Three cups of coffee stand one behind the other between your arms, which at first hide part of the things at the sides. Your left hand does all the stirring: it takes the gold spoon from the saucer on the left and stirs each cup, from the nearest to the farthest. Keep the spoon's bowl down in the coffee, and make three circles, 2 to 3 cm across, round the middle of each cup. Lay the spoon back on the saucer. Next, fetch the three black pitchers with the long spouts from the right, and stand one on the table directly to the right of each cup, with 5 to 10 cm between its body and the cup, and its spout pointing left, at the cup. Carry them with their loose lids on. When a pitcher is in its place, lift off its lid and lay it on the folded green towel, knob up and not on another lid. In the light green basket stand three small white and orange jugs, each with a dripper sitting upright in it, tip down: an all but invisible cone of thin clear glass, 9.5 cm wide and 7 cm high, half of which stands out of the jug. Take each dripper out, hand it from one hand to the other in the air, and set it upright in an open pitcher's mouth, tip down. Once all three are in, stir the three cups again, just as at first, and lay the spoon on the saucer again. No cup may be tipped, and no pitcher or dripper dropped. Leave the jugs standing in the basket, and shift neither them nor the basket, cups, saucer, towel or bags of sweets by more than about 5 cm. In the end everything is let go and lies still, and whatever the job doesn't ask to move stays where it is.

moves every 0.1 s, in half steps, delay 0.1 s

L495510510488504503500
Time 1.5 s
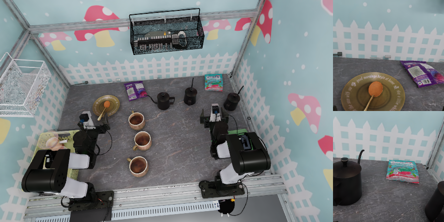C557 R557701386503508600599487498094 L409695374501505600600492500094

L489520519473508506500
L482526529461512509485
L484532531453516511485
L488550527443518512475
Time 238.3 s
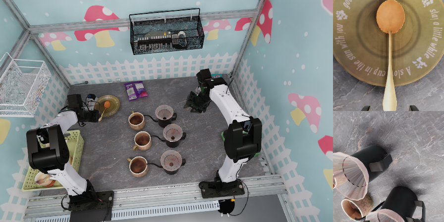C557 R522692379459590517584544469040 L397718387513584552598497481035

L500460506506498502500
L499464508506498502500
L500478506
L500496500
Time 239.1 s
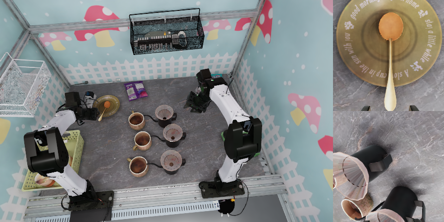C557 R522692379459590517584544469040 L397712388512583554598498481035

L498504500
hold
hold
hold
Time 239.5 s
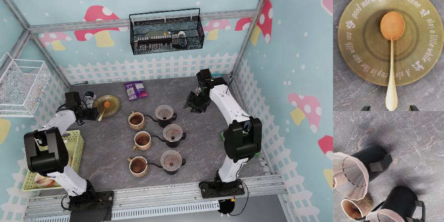C557 R522692379459590517584544469040 L397712388511583554598499482035

hold
hold
hold
hold
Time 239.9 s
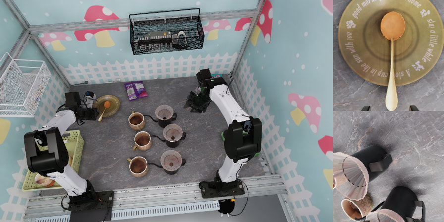C557 R522692379459590517584544469040 L397712388511583554598498482035

hold
hold
hold
hold
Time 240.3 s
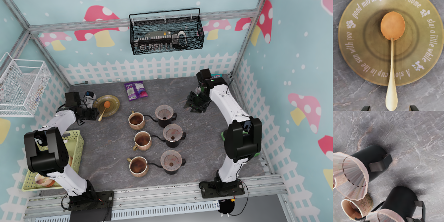C557 R522692379459590517584544469040 L397712388511583554598498482035

hold
hold
hold
hold
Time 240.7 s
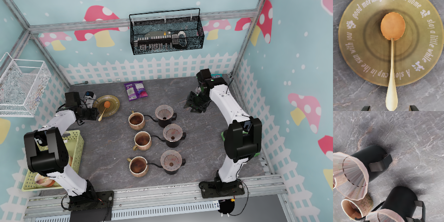C557 R522692379459590517584544469040 L397712388511583554598499482035

done
